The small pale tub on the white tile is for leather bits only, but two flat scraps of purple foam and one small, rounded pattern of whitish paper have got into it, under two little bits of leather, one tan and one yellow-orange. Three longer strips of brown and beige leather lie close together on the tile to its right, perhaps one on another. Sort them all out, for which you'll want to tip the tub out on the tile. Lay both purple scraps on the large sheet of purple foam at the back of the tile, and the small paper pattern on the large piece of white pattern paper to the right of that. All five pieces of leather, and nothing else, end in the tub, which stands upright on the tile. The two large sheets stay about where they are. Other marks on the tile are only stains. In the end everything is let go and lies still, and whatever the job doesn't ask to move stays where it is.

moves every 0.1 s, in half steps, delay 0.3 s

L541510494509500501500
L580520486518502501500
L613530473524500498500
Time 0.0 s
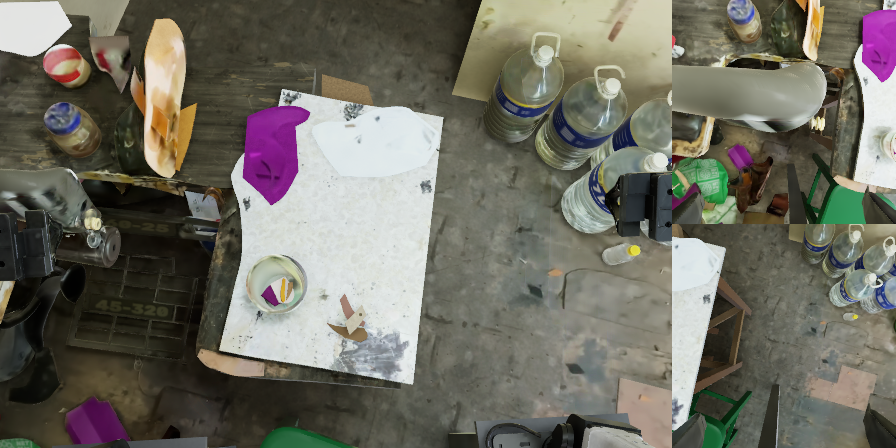C570 R587649310499588548600500503092 L411649300497586550600500505092

L617532466529494498500
L609546468527488497500
L597560473527482497500
L585570477527478497500
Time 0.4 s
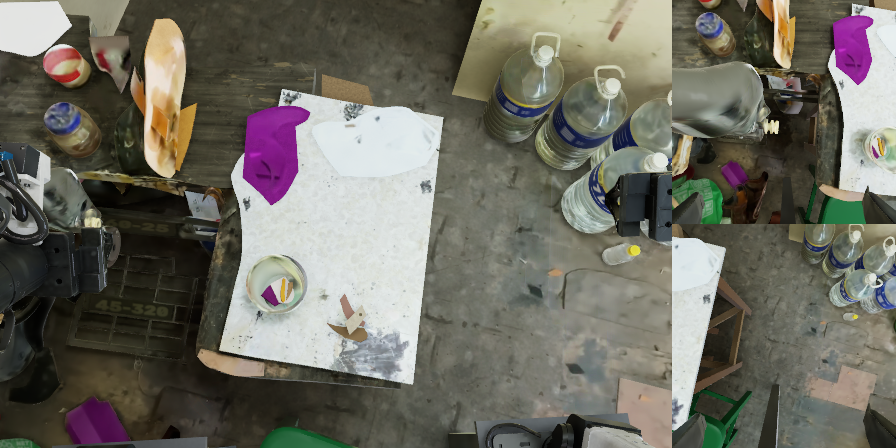C570 R587649310499588548600500503092 L427653299502581559600501496092

L578574481529476498500
L567580483533476498500
L564584486536476498500
L552590486538478499500
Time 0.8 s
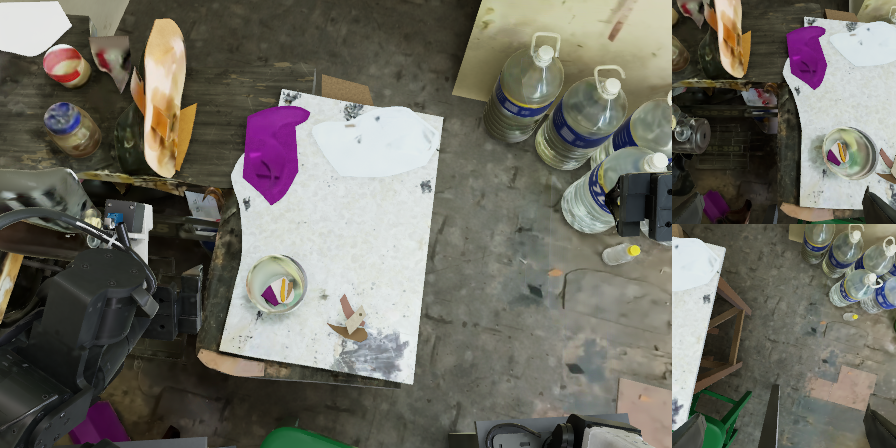C570 R587649310499588548600500503092 L450664293507571570599500490092

L547592490538480499500
L537602492537482500500
L534608490536484502500
L522608490533486507500
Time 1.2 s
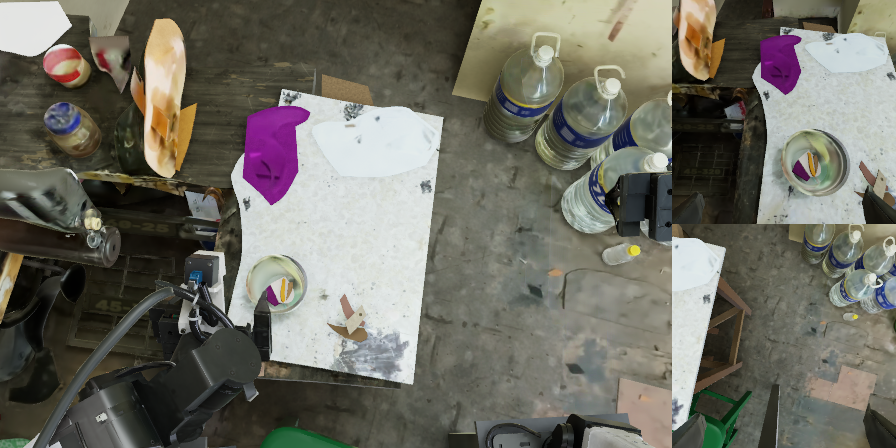C570 R587649310499588548600500503092 L466679290509558581600497491092

L512596491531488506500
L499572495527490506500
L491556495521492508500
L488528497515494506500
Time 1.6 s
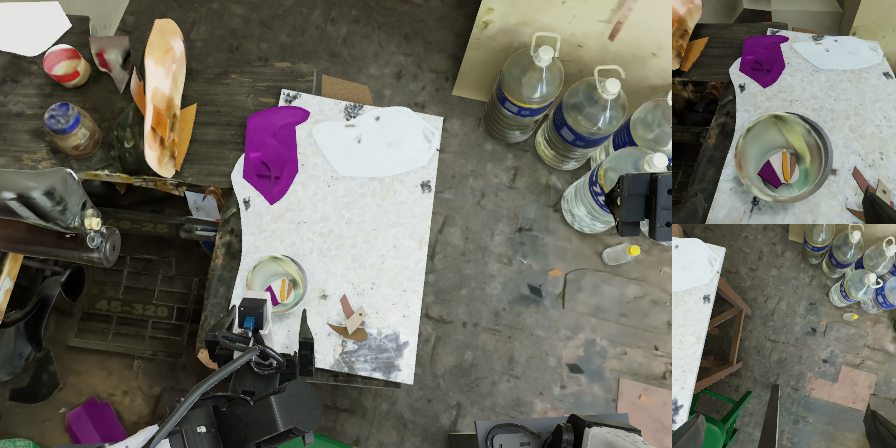C570 R587649310499588548600500503092 L476699288507544590600496494092

L488510497509496508500
L489498498508496507500
L492496498507498504500
L495498497505498503500
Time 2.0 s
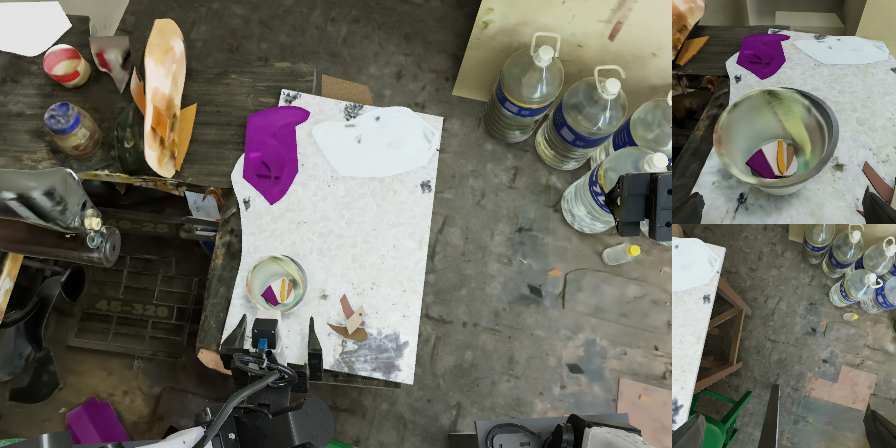C570 R587649310499588548600500503092 L477709288505536593600498496092

L495498497
L494500499
L496502500
L496502500
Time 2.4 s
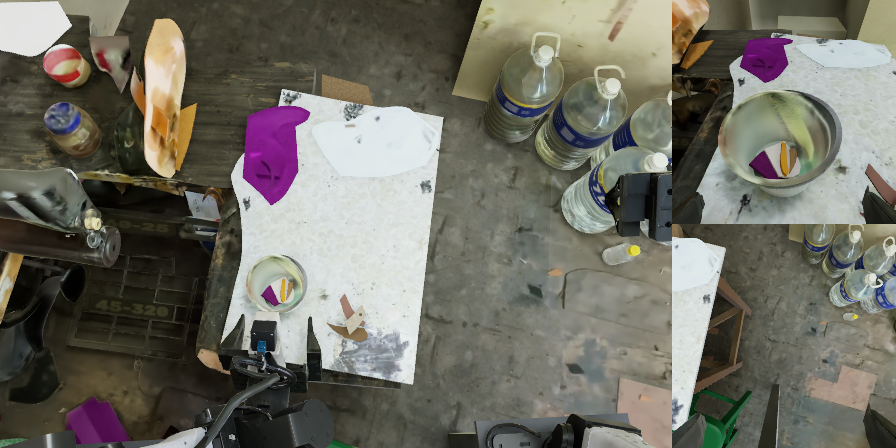C570 R587649310499588548600500503092 L477708287504534594600498497092

hold
hold
hold
hold
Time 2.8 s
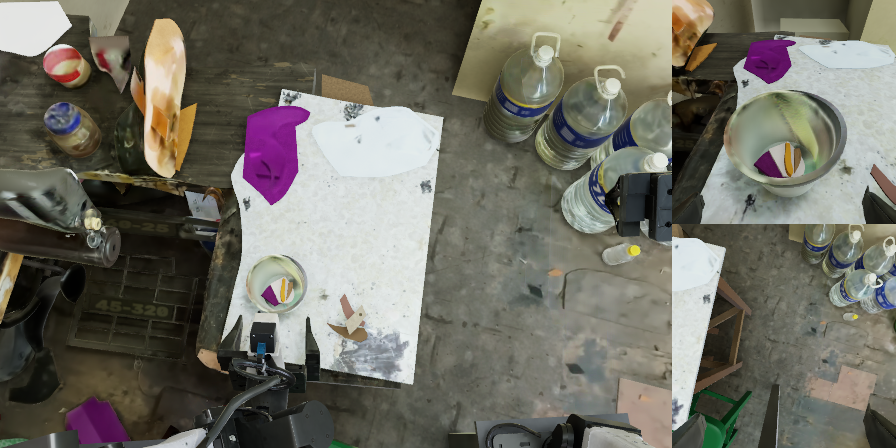C570 R587649310499588548600500503092 L476709287502533594600500497092

L503516518
L503532539
L496550558497502510500
L493558568493504517500
L499550562492508518500
L504542553491510516500
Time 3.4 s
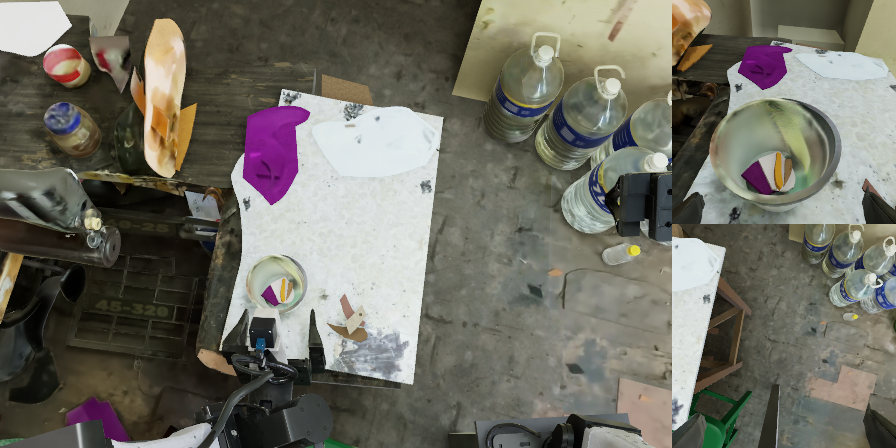C570 R587649310499588548600500503092 L478710291503530595600493499092

L510526531491510511500
L513514517494508506500
L518502513497508501500
L516500512
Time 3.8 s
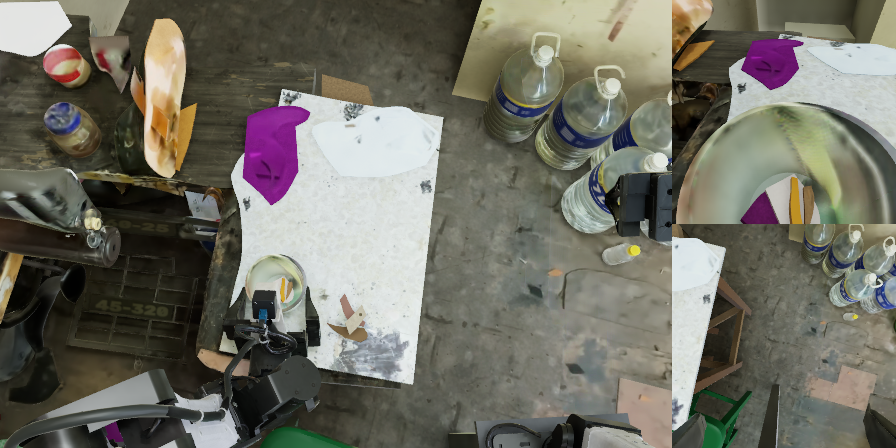C570 R587649310499588548600500503092 L475717300500532595600499500092

L514498512
L512500511
L513498510
L510498506
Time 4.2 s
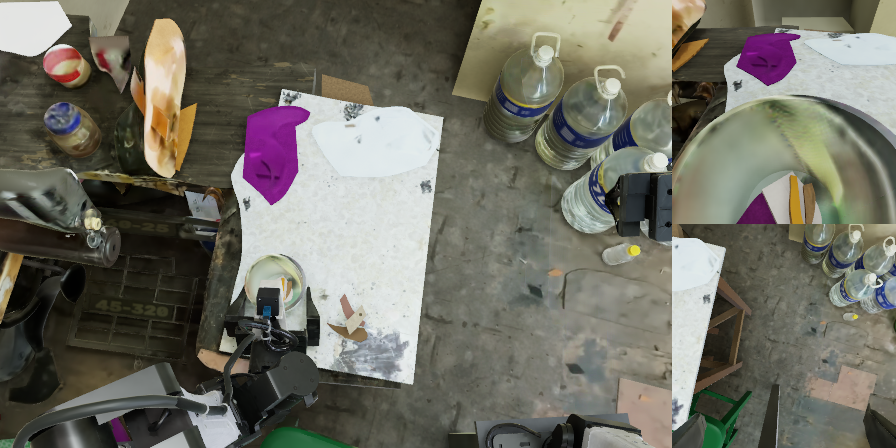C570 R587649310499588548600500503092 L476718301502533594600502498092

L507498504
hold
hold
hold
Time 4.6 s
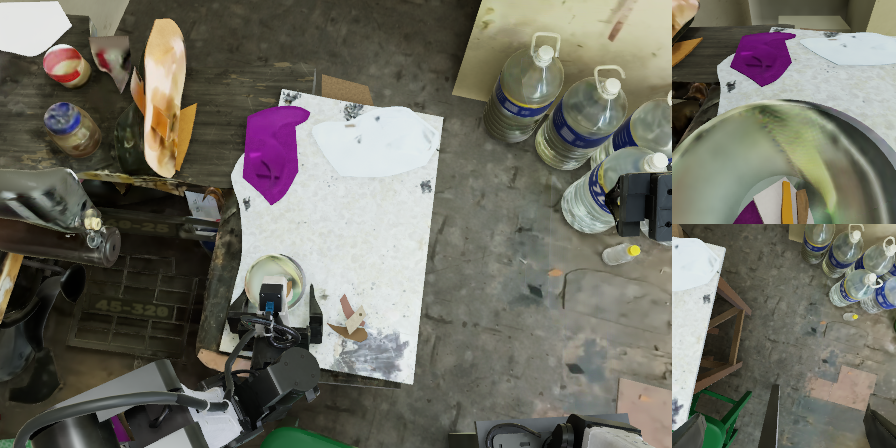C570 R587649310499588548600500503092 L477718302503534594600501496092

L500498500500498500495
L500498500500498500495
L498498499500498500490
L497498498500498500490
L497480501501504514490
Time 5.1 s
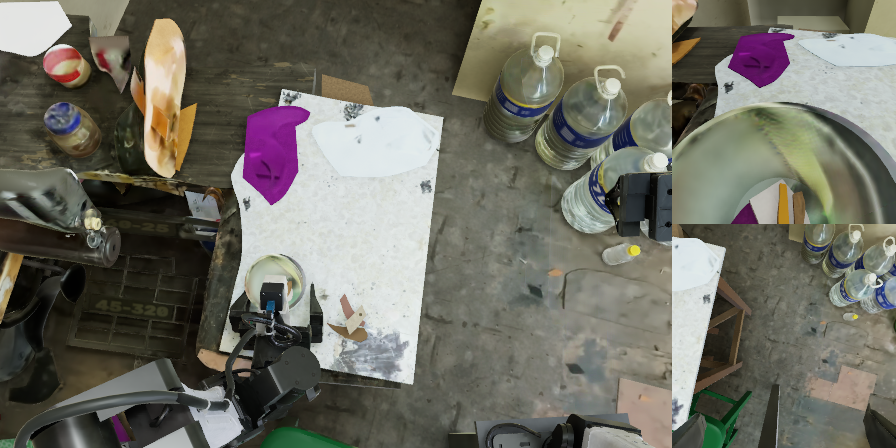C570 R587649310499588548600500503092 L478718302504534594600500496089

L499460502504510530490
L511454513507520555495
L525452524511528573495
L538462538512532590495
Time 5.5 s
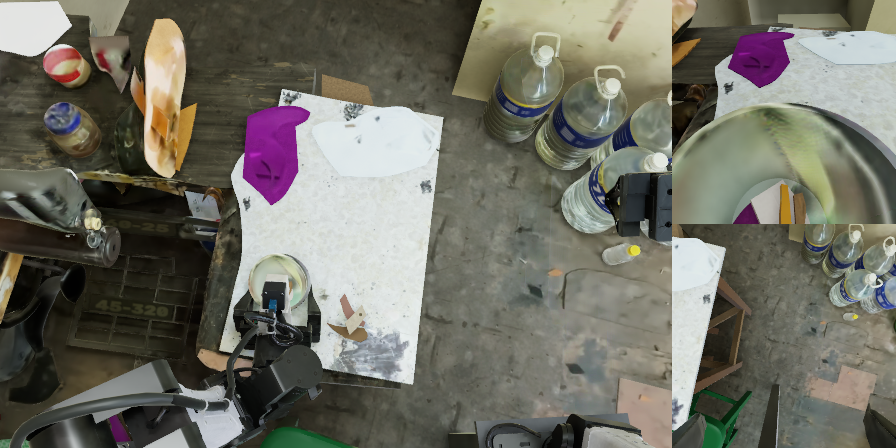C570 R587649310499588548600500503092 L477718302503535594600505495081

L544466544512534599505
L551474552512536606500
L554478554510536610500
L556484555509536612500
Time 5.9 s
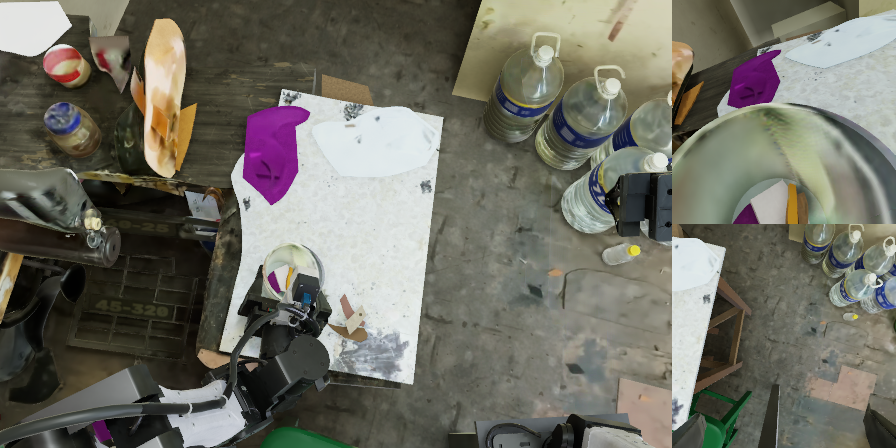C570 R587649310499588548600500503092 L481712306504532595591538484081

L559486555509536612500
L551500548508534613500
L547510543508534613500
L537504533509532612500
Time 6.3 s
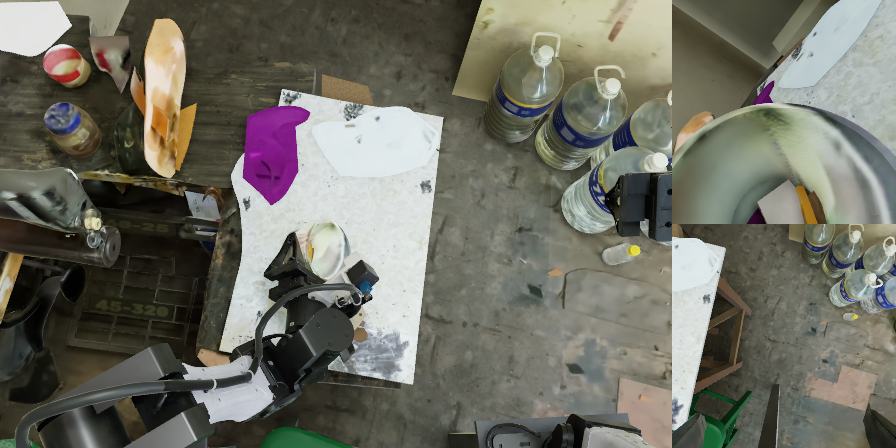C570 R587649310499588548600500503092 L490708315504528596557578475081

L530492524510532610500
L518484517509526588500
L511484513508520567500
L493488517506514550500
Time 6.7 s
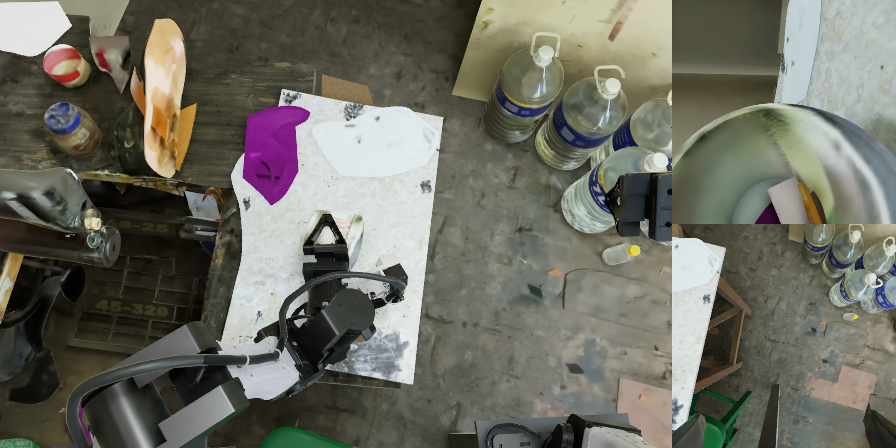C570 R587649310499588548600500503092 L497710322504527596503596473081

L479490520503512539500
L450494519502506533500
L426494515500500528500
L410492515499496522500
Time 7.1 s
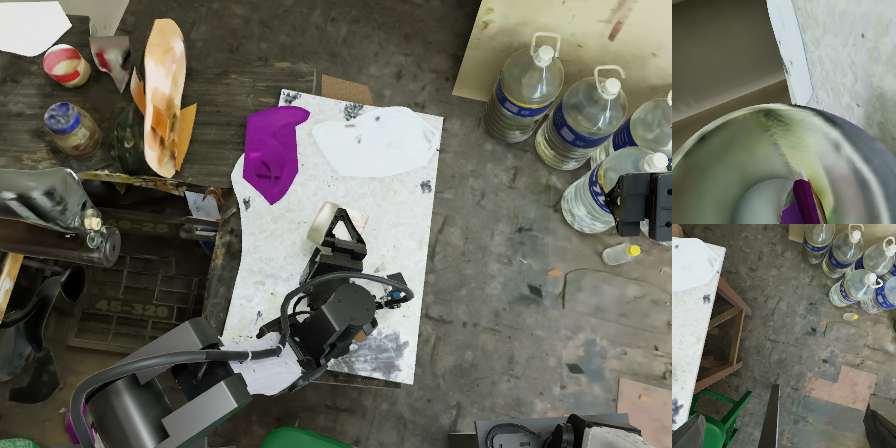C570 R587649310499588548600500503092 L497708324504525597468592478081

L406480522502496513500
L412474525503498506500
L415480523501500505500
L438484515
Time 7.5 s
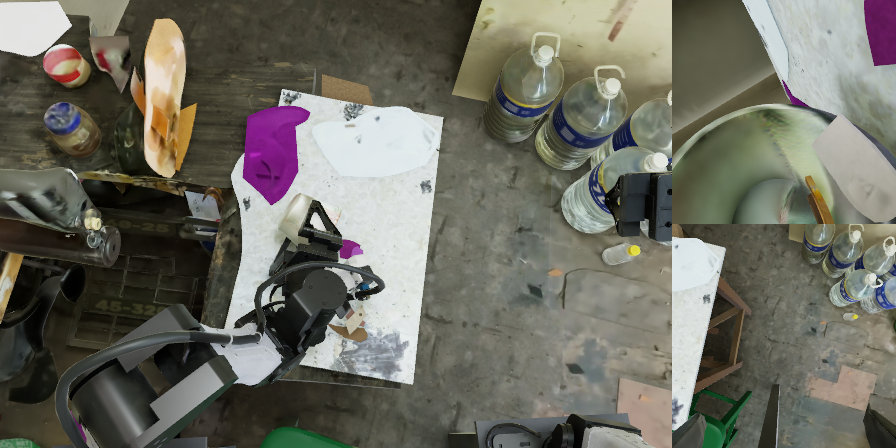C570 R587649310499588548600500503092 L484709328498526596455586475081

L460484509502506501500
L486486501503508499500
L498486496501508498500
L501486494501508498500
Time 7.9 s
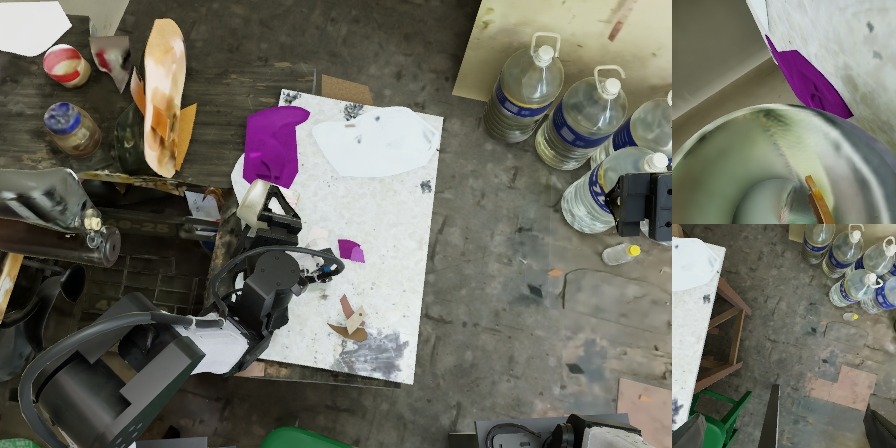C570 R587649310499588548600500503092 L469708333492526596454584473081

L501486494502506497500
L500488493
L498490492
L499490495
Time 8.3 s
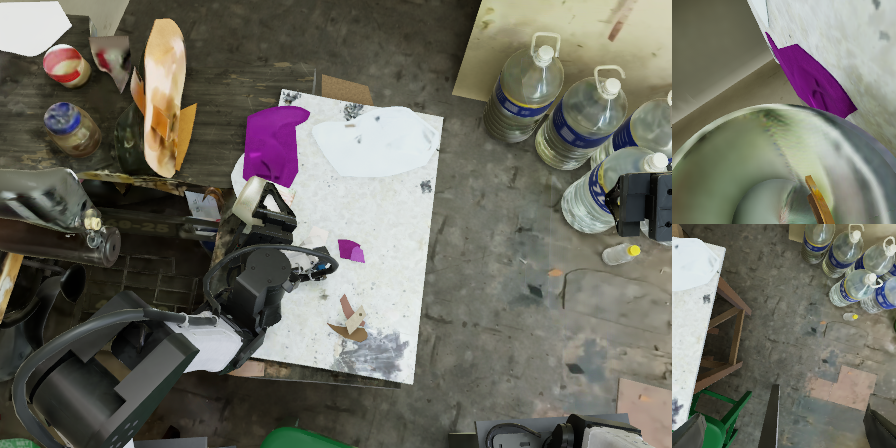C570 R587649310499588548600500503092 L469707334493526596453584474081

L499492497
L500494500
hold
hold
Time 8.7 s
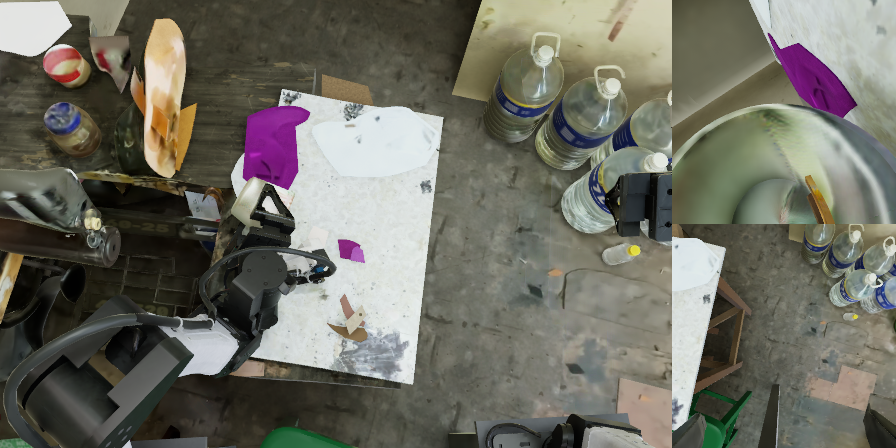C570 R587649310499588548600500503092 L468706333495526597453585475081

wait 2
L501504494500504472500
L504506486499508442500
L507510467497498413500
L515512451493488397500
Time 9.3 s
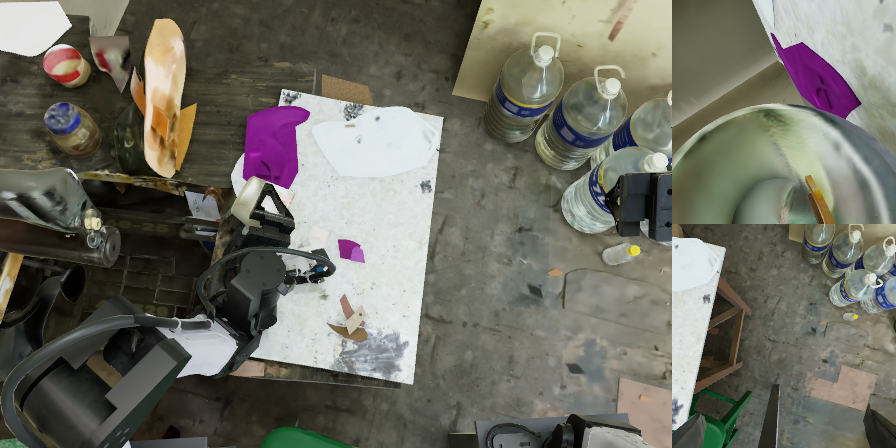C570 R587649310499588548600500503092 L468706333496525597454586476081

L517506434491478384500
L523498421491472379500
L520504410489466378500
L510508407488460377500
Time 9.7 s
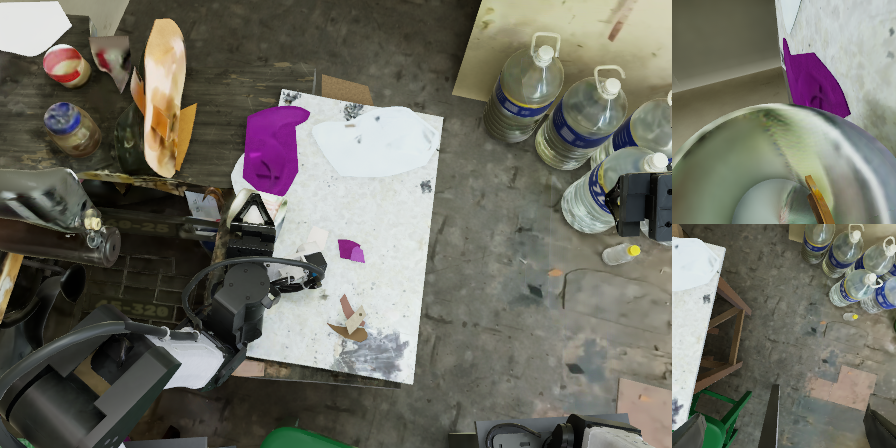C570 R587649310499588548600500503092 L467707328503526596489596474081

L502520409488454377500
L497526413489450376500
L496524424489448378500
L492520430489448378500
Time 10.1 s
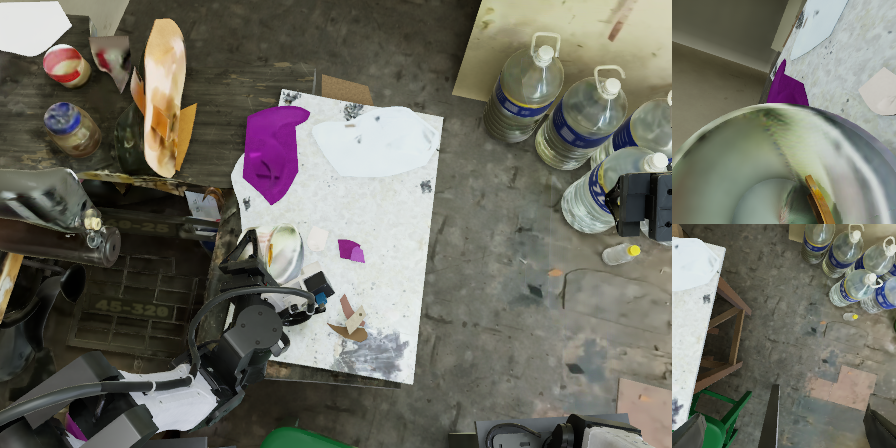C570 R587649310499588548600500503092 L472707312509530595545584469081

L491520451493446380500
L490528466494446383500
L488536481494460418500
L485546487495472453500
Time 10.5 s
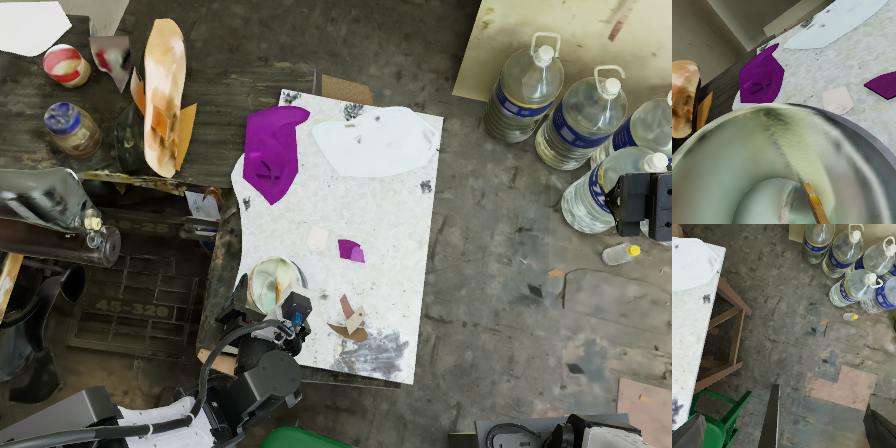C570 R587649310499588548600500503092 L474712299508534594588542478081

L488534493498484480500
L490524494500490493500
L491514495500494500500
L490514494500494504500
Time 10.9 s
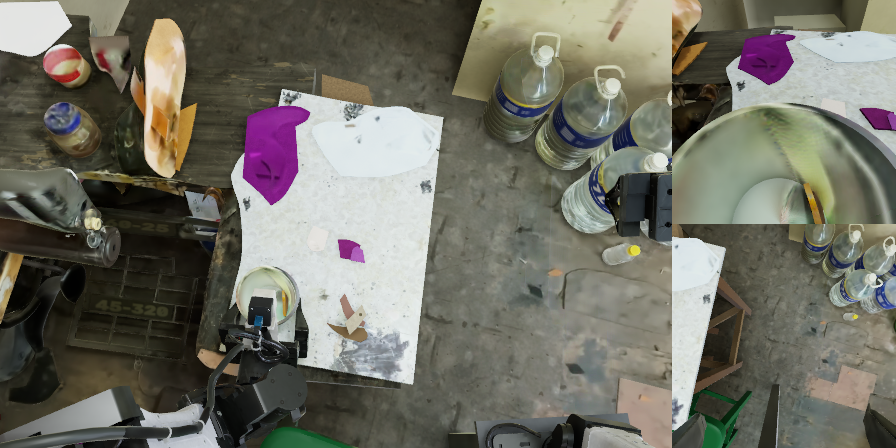C570 R587649310499588548600500503092 L474716297506534594600502493081

L490514494500496507500
L490514494500496507500
L491512495500496507500
L495504497
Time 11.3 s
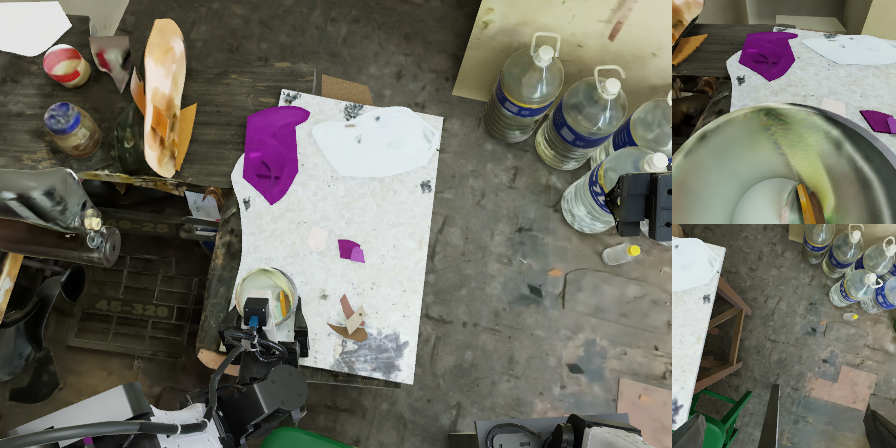C570 R587649310499588548600500503092 L474716297505534594600497495081

hold
hold
hold
hold
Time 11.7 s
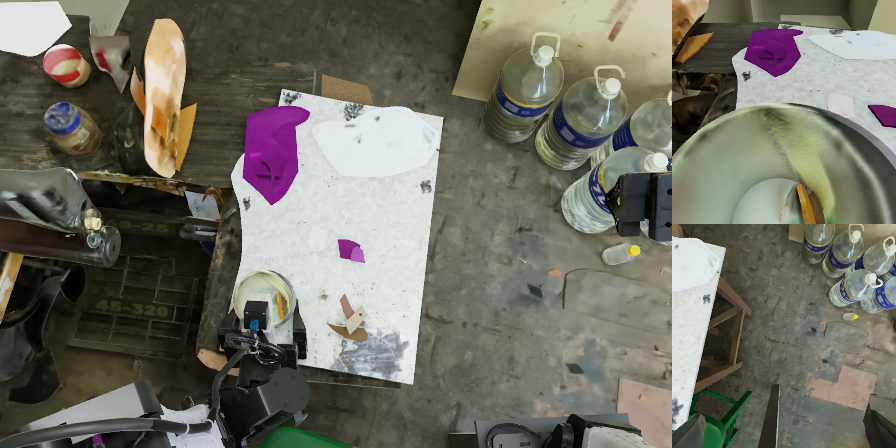C570 R587649310499588548600500503092 L472718296503534594600499497081

hold
hold
L504498493500502500514
L504496486500502500511
L502488473501500498507
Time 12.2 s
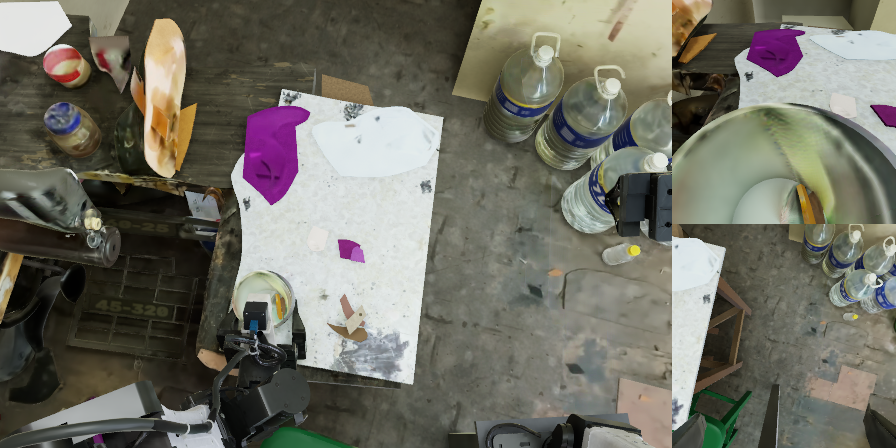C570 R587649310499588548600500503092 L472718296502533594600500498081

L500478463501498494500
L503442451495498488500
L506414441489498487500
L528366475471496474500
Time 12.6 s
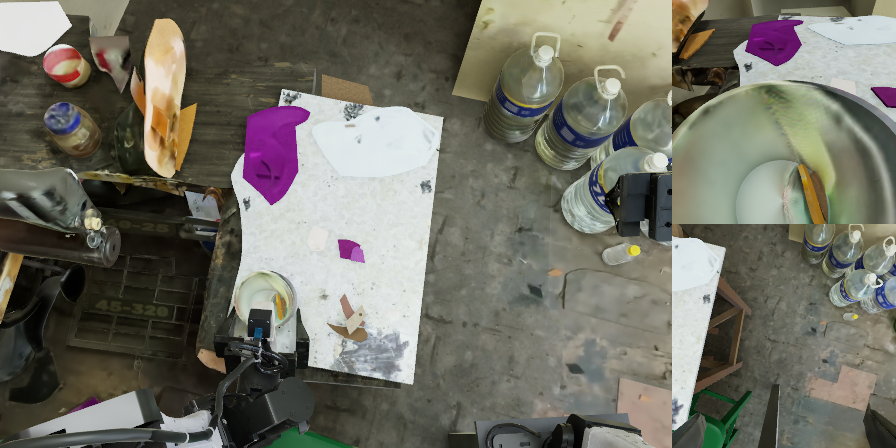C570 R587649310499588548600500503092 L472719292502536593600507495091

L544342507452494468500
L563384559435496469500
L575442594424504479500
L577504611414518497500
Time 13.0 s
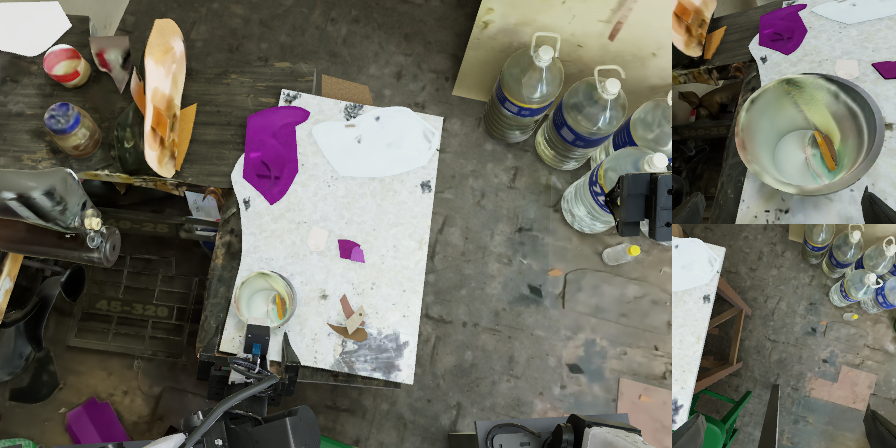C570 R587649310499588548600500503092 L468707284497548588598519493091

L579532611411528502500
L583552604411528497500
L586566596416528493500
L580580577423524490500
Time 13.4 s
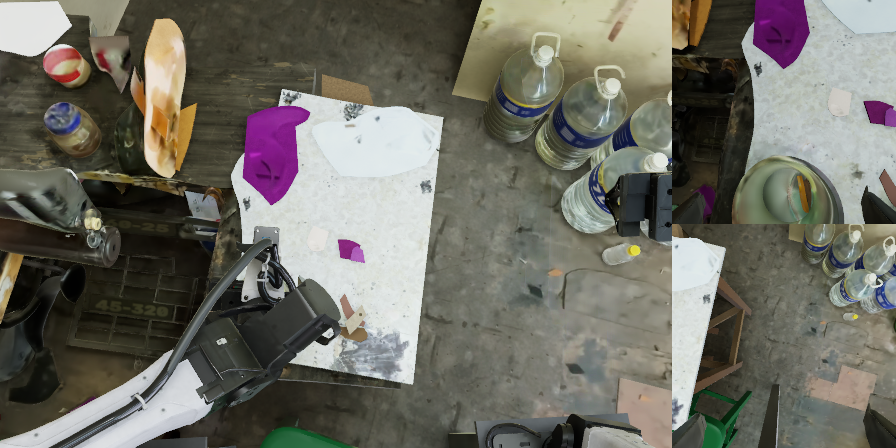C570 R587649310499588548600500503092 L475696301491577563599513498091

L574584564431520488500
L563566548448516486500
L552550542461512484500
L536520525478508485500
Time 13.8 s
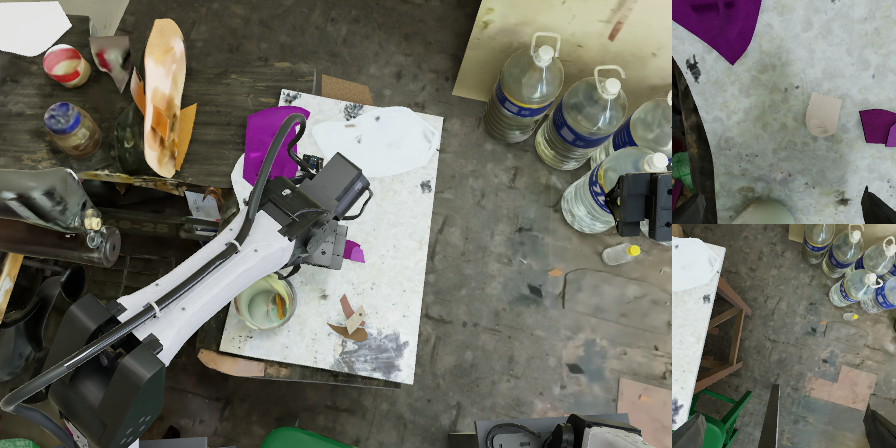C570 R587649310499588548600500503092 L484709317488597521598516485091

L524502518490504485500
L516492509496502486500
L511490509498502487500
L508494509499500490500
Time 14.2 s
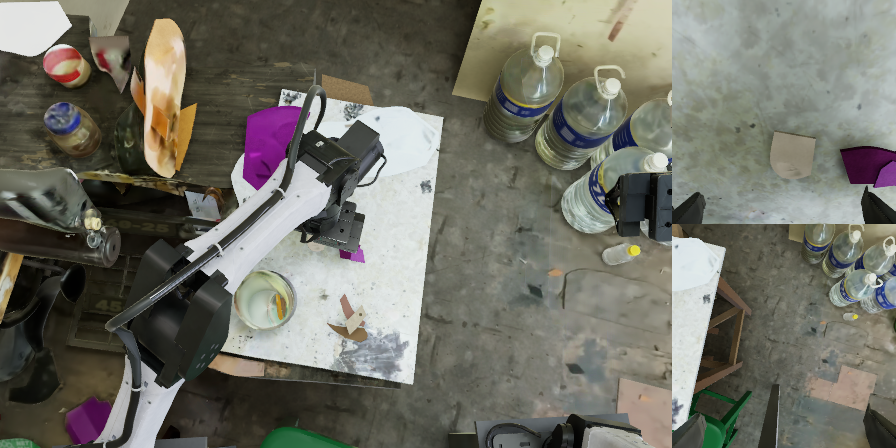C570 R587649310499588548600500503092 L490718322489599501597511477091

L507494508499500490500
L506494510500500493500
L503496506
L504498505
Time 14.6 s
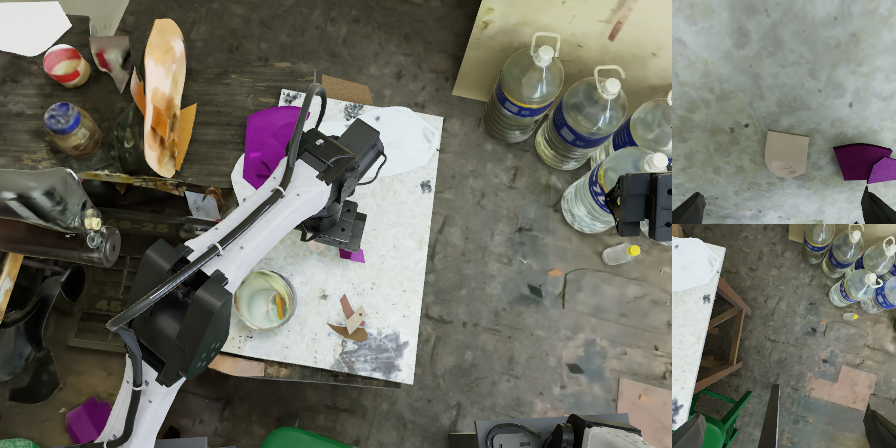C570 R587649310499588548600500503092 L491718322491600500597509477091

hold
hold
hold
hold
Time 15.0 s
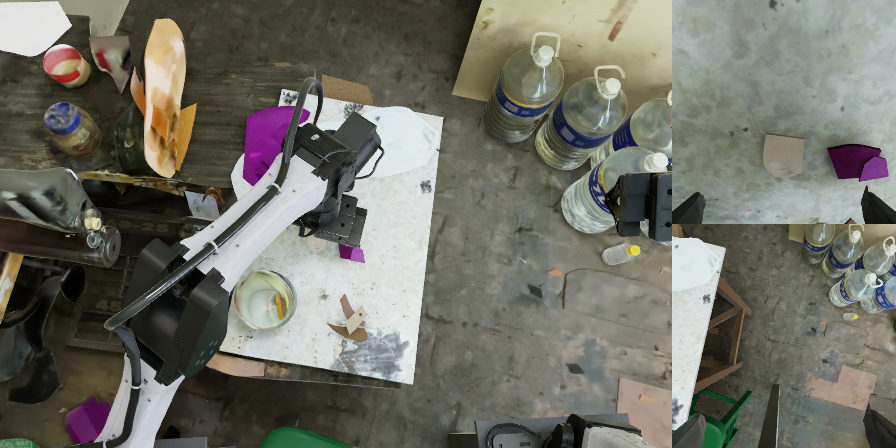C570 R587649310499588548600500503092 L491717323494600500597506477091

hold
hold
hold
hold
L497516498500500500460
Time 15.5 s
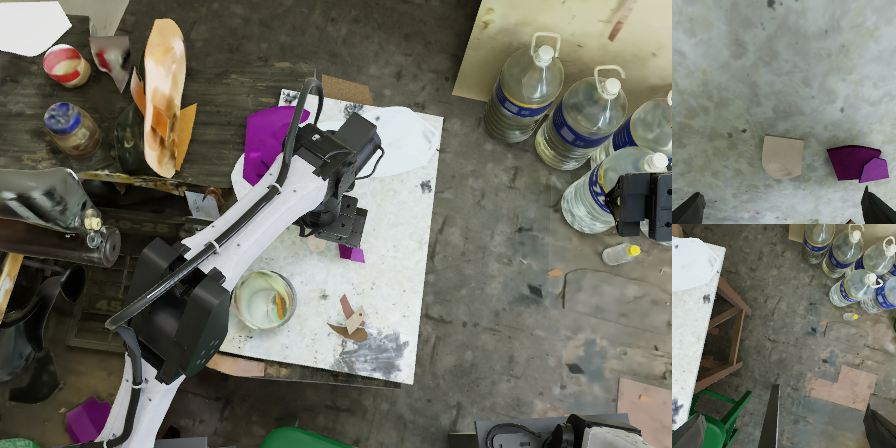C570 R587649310499588548600500503092 L491717323494600500597506476091

L495532497500500500460
L492538493499500502477
L486538488495500504495
L488530489
L488530489
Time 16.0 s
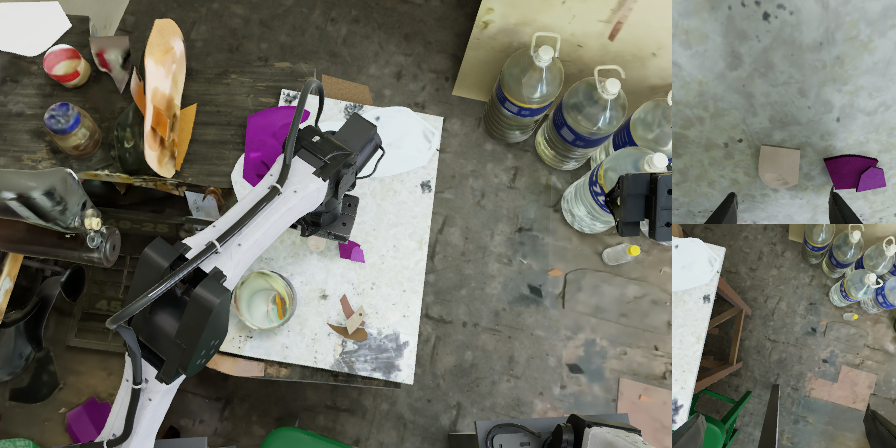C570 R587649310499588548600500503092 L492719324495600502597505477050

L488532489494500503500
L490532490494500503500
L490532490
L490532490
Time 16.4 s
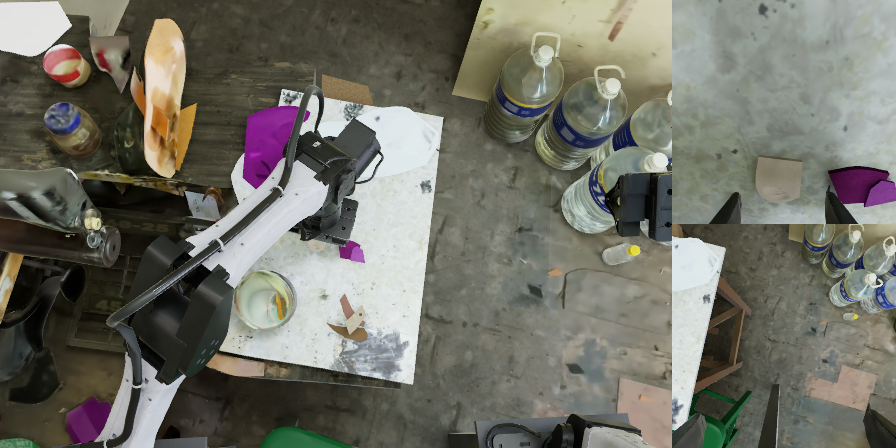C570 R587649310499588548600500503092 L492722324495600502597505477047

L490526490
L488522489
L488518489
L488516489
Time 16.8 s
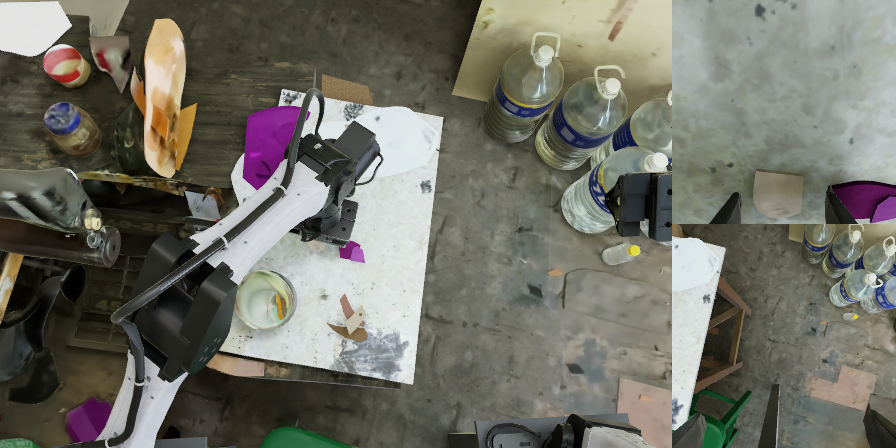C570 R587649310499588548600500503092 L492724324495600501597505477047

L489516487
L491516488
L493510492
L495508493
L495508493
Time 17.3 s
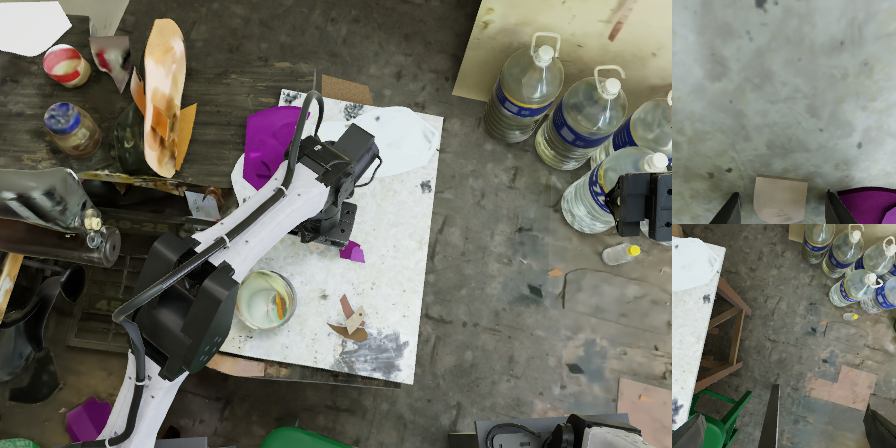C570 R587649310499588548600500503092 L491725324494600501597506476047

L493508492
L495508493
L495508493
L495508493
L495508493
L495508493
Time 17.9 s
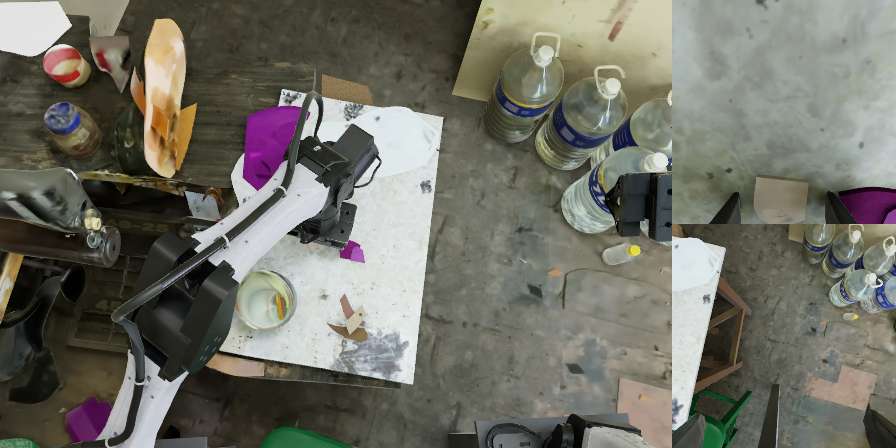C570 R587649310499588548600500503092 L491726324494600501597506476047

L495508493
L495508493
L493506492499500502495
L492502491499500502495
L493502492496500502493
L494502490496500502493
L497502494497500501493
L497500494497500501493
L495496493496500502493
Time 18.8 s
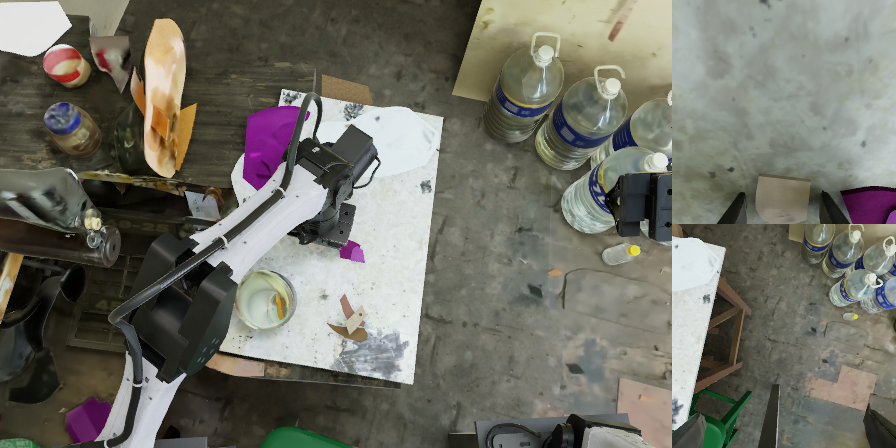C570 R587649310499588548600500503092 L491726324495600501597506476039

L495490493496500502493
L498490496499500502493
L499490497500500500493
L500490500500500500495
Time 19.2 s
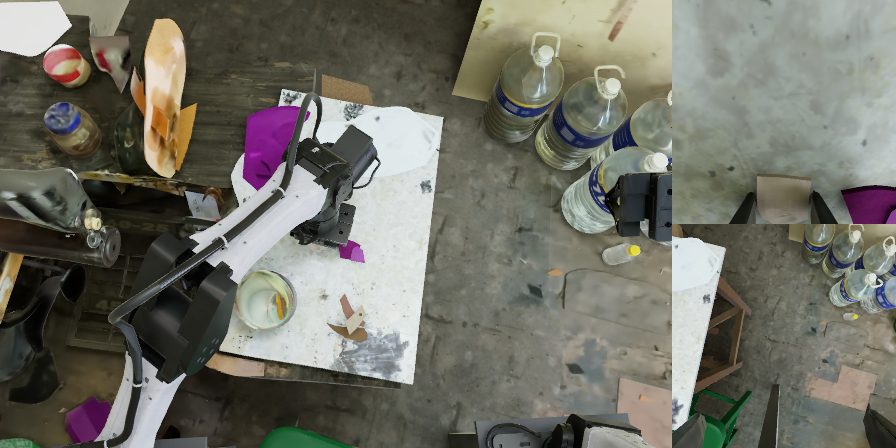C570 R587649310499588548600500503092 L491726324494600501597506476030

L499490497500500500495
L499492497500500500507
L499492497
L499492497
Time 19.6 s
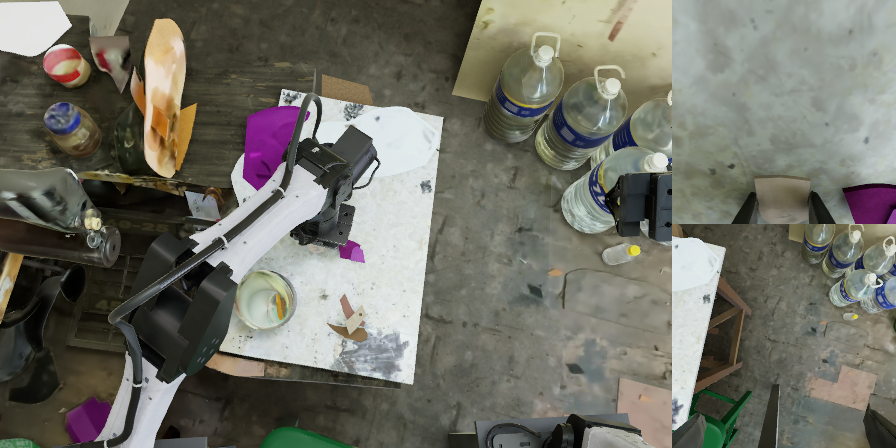C570 R587649310499588548600500503092 L491726323494600501597506476028

L500492500
L500492500
L500492500
L502492504
L504492505
